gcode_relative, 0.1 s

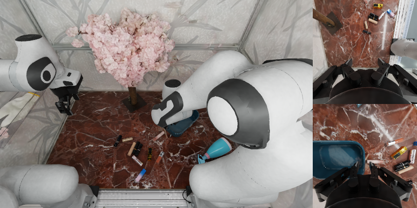R 369 -144 105, -1 0 -100, -68 73 1, 36. L 333 311 329, 1 2 -100, -100 -2 -1, 85. Camera -117 -76 872, 65 0 -76, 0 -100 -1

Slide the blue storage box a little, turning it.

T1 G91 G1 X0.2 Y0.1 Z-4.6 A0.0 B0.0 C0.0 S35.6
